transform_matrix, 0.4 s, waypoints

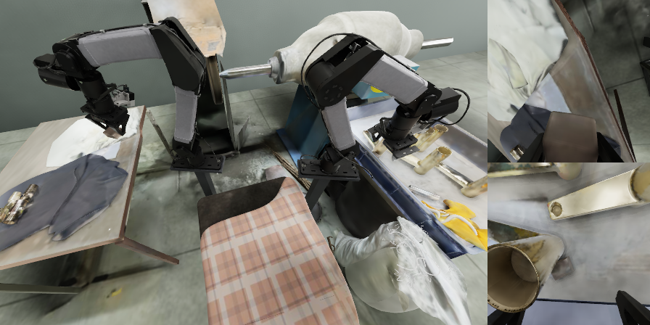R 63 -447 75, 17 -27 -95, -92 -38 -6, 92. L -10 494 189, 3 29 -96, -15 -95 -29, 47. Camera -415 -9 559, 62 11 -78, 11 -99 -5
right matrix: 0.339 -0.925 0.175 0.063 -0.886 -0.376 -0.273 -0.447 0.318 -0.063 -0.946 0.075; gripper: 0.092
left matrix: 0.988 -0.150 0.028 -0.010 -0.152 -0.945 0.289 0.494 -0.017 -0.290 -0.957 0.189; gripper: 0.047

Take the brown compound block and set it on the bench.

right matrix: 0.338 -0.929 0.150 0.058 -0.900 -0.365 -0.237 -0.437 0.275 -0.055 -0.960 0.062; gripper: 0.091
left matrix: 0.979 0.201 -0.043 -0.068 0.205 -0.955 0.215 0.530 0.002 -0.219 -0.976 0.186; gripper: 0.003
